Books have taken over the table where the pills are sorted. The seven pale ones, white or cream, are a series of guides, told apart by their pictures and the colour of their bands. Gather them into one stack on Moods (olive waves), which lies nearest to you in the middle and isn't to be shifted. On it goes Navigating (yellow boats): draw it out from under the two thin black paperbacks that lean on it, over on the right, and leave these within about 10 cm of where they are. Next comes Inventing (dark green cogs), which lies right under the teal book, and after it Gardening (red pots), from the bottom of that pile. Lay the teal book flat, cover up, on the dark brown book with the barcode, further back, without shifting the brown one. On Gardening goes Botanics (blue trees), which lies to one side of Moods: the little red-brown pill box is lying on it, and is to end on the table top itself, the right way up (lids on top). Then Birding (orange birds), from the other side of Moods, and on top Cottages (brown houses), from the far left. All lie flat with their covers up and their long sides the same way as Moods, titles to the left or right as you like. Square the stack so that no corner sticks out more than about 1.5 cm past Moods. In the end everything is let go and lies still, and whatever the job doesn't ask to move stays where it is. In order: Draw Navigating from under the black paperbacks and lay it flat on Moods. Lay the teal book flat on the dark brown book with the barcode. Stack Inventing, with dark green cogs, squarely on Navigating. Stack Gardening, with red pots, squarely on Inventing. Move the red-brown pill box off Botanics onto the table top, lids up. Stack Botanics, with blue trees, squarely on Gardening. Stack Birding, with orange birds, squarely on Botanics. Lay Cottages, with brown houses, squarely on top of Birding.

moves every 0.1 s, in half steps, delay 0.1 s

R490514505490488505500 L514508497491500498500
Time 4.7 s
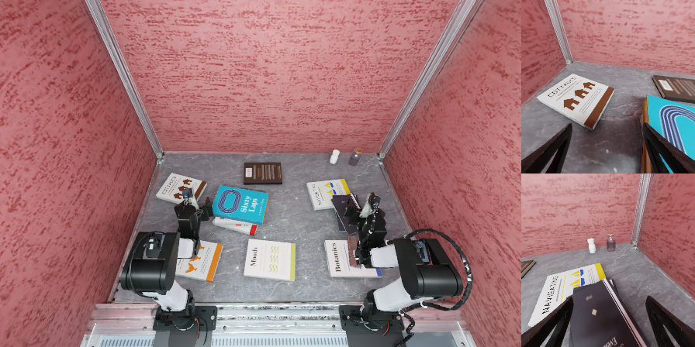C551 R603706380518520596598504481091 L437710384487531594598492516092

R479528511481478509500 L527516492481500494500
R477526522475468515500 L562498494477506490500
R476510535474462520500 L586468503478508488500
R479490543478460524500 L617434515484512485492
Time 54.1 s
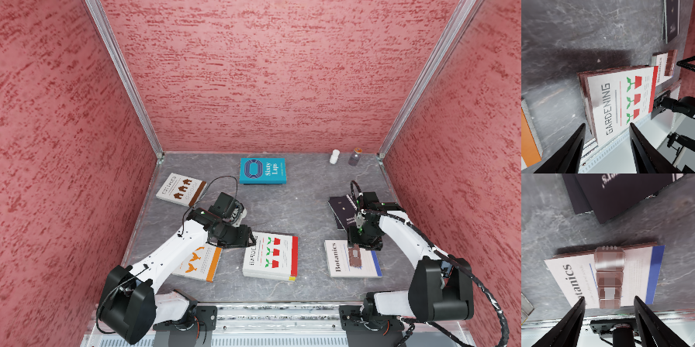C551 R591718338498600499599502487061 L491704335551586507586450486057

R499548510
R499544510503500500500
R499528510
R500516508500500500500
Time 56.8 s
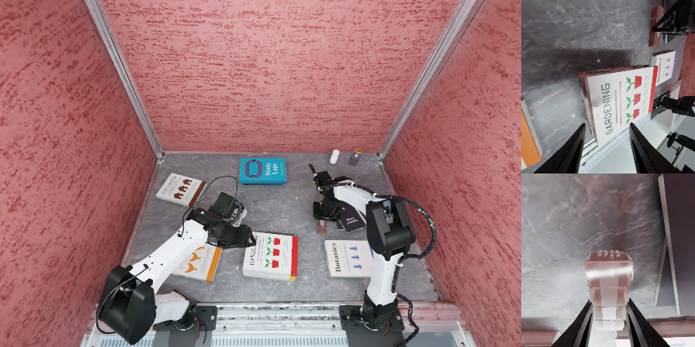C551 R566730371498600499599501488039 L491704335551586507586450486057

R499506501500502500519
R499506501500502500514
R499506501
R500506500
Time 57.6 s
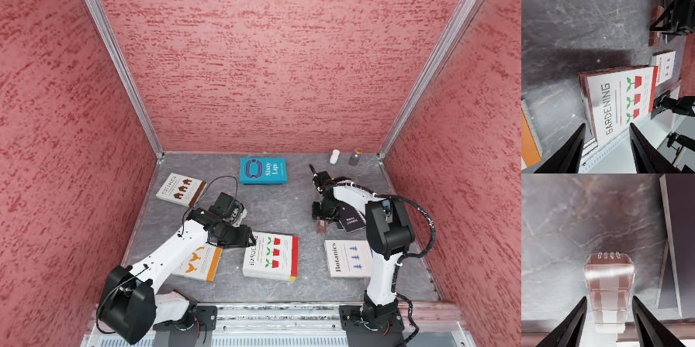C551 R567731371499600498599501487057 L491704335551586507586450486057

R496424507504500501500
R493432513509500502500
R496446507509500502500
R499458501
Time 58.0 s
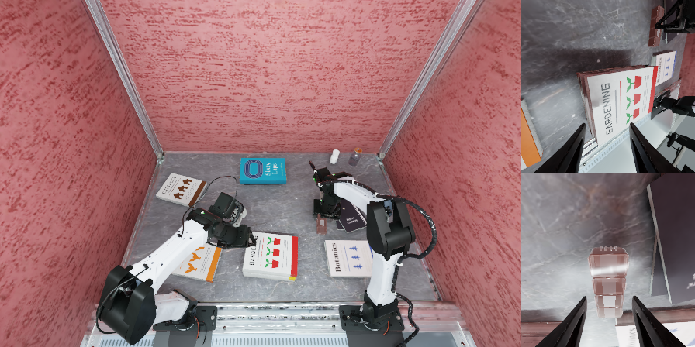C551 R566726371499600497599501487057 L491704335551586507586450486057

R500462503
R497464506506500503500
R499464507506500503500
R498466509507500501500
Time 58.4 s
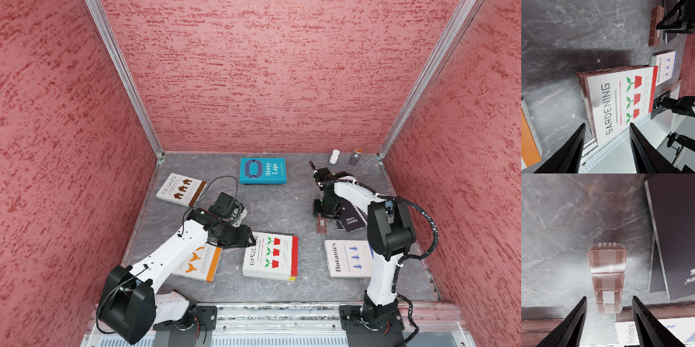C551 R566724371499600496599500486057 L491704335551586507586450486057

R499476507506500503500
R500490503
hold
R500504500
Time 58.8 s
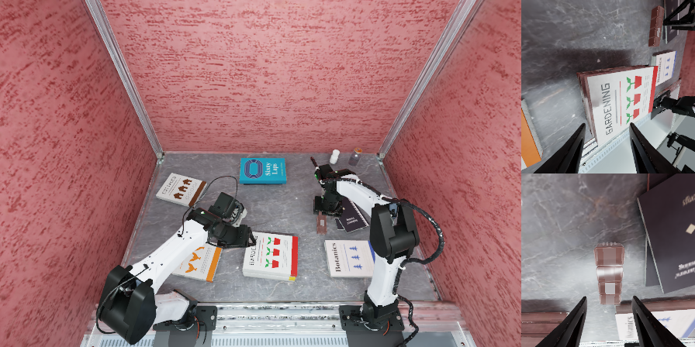C551 R566721371498600499599502487057 L491704335551586507586450486057

R500504500
R501504501
R499504501
R499504501
R499504501
R499504501
R499504501
R499504501
R503496494500496503500 L508488500496494502500
R505486488500494506500 L515476498494490503500
R516474477502490513500 L551454503496486502500
R530460465505486518500 L580442508499486501500
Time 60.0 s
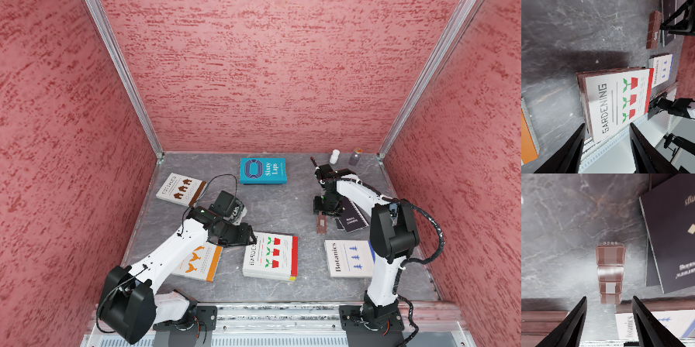C551 R566720371496600499599504488057 L493699336552585508585449490057

R551454441510482525500 L619456509501484501500
R563458425511478529500 L645474511503482500500
R573474412511474535500 L658500509501482501500
R575486409512472538500 L663510511501482501500
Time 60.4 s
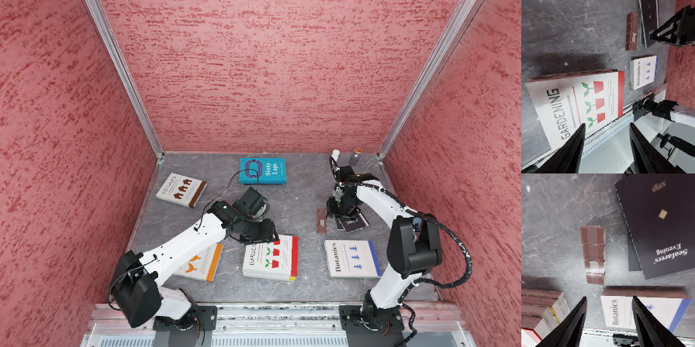C551 R576713363486599503599514492057 L513693334552585507585449490057

R574496405512470538500 L665510516506482500500
R571498402513468539500 L666506514507482498500
R565500402514468538500 L662510513510484495500
R562500402513468536500 L658518514508486494500
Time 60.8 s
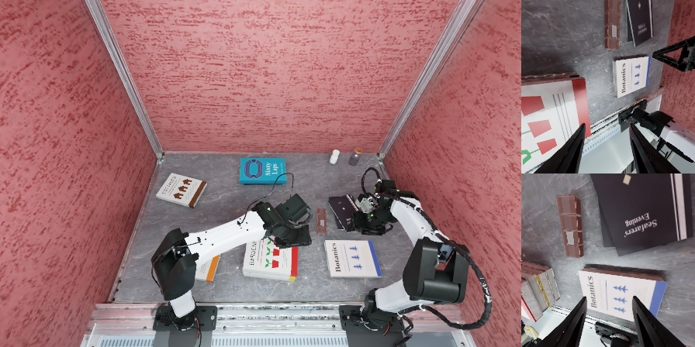C551 R593711349470595508595531498057 L540696333550586506586450493057

R556508413513472533500 L634540514510488493500
R549516420513476531500 L614556515510490493500
R534534436510480528500 L580574514508492494500
R523552448505484524500 L566576514510494493500
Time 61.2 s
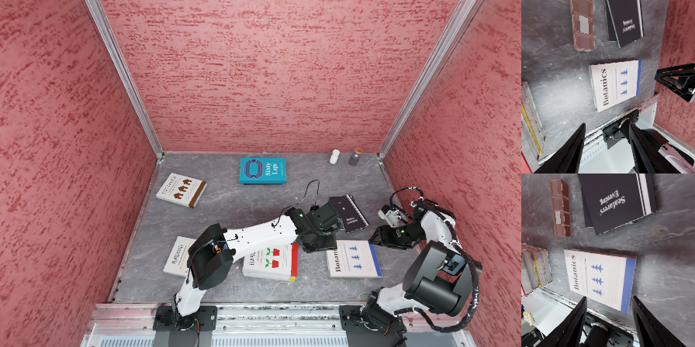C551 R608712339459590514591541504057 L560704332551586508586449495057

R503560464501488520500 L553576513510496493500
R492560476502492515500 L543580509510496495500
R482550487502496513500 L527584503507496498500
R478546491500498511500 L516586501506498503500
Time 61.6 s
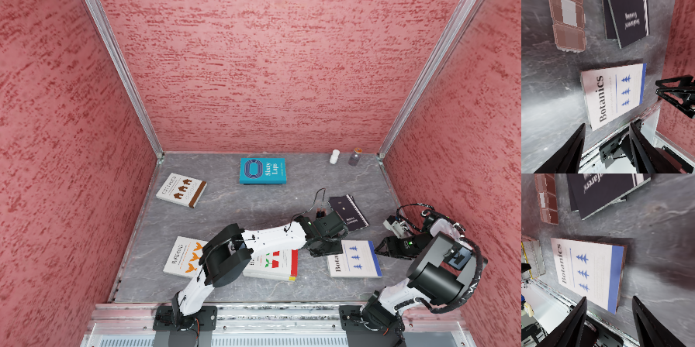C551 R612720333453587512588547507057 L567715334553584509585447495057

R477536490499500513500 L506570500506498503500
R474528487498500514500 L504556501506498503500
R474520487498500511500 L501538501506498503500
R475514488498500511500 L501528501506498503500
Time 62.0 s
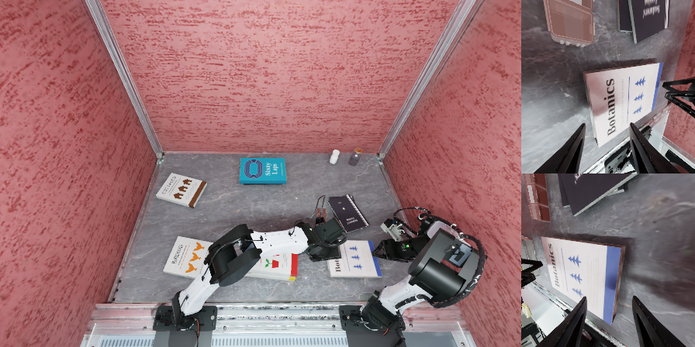C551 R612724333452587512588548507057 L567723333552585509586449496057

R477510487498500511500 L500524500506498503500
R477508487498500511500 L499522499506498503500
R475508485496500513500 L499524499506498503500
R475508485496500513500 L499524499506498503500
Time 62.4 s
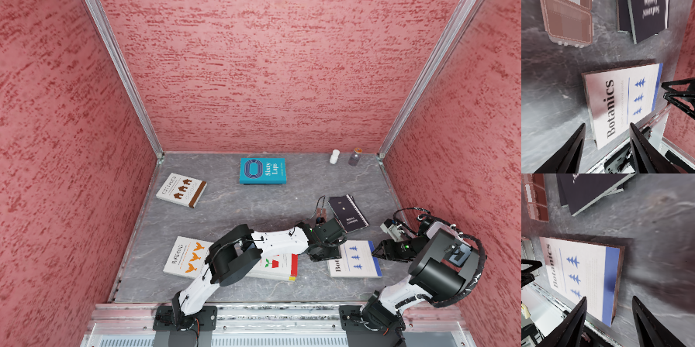C551 R612725333452587513588547507057 L568724333552585509585448496057

R478506488498500511500 L499522499
R486502492499498507500 L500514500
R491498495 L500506503
R496498496
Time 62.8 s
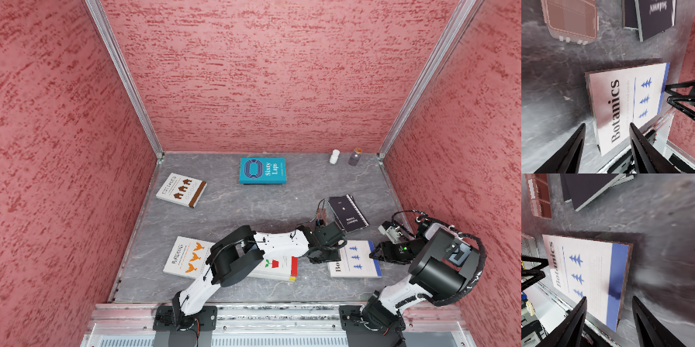C551 R610726332449585512586551507057 L568726333551585511586449495057

R496498496
R497500497
hold
hold
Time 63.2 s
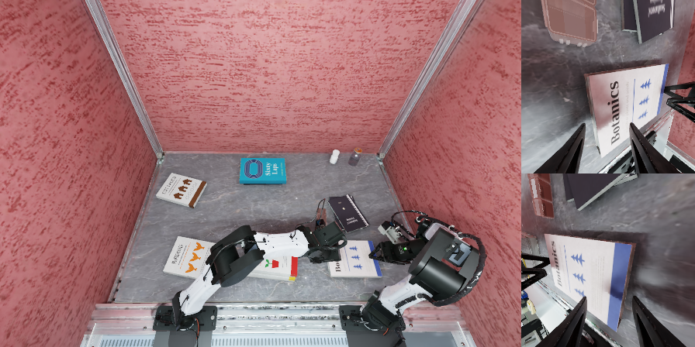C551 R609725332448584512585552508057 L568726333551585512586449495057

hold
R500506500499502501500 L497504500
R501510501 L497508500499502501500
R494514503500504500500 L506514500
R490512505 L514518499
R485510508 L523516499
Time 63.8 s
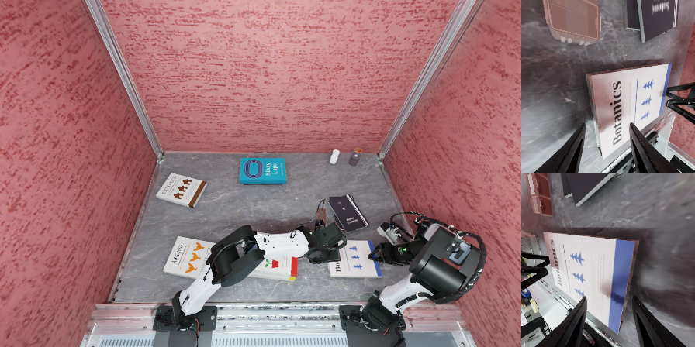C551 R607727330446583510584554506057 L567729333550586511587451496057

R485506511504502496500 L531506501
R476498505501502501500 L545490498502504489500
R466492496498502511500 L556478495505506480500
R453484486494502521500 L569460490504508469500
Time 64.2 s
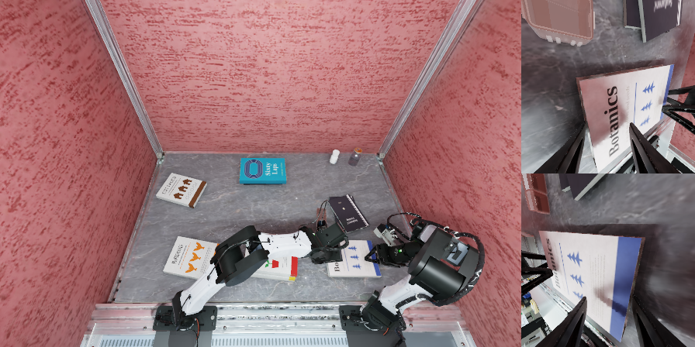C551 R606728330447584510585553505057 L570729334550586512586450495056

R437478477490502532500 L589440489507512457500
R435472476489504533500 L584430488507512460500
R435468473486504533500 L582418488505512462500
R422438472485506537500 L575382490508512459500
R411410473483508539500 L566346490509514457500
R395372472483510539500 L545316490508516459500
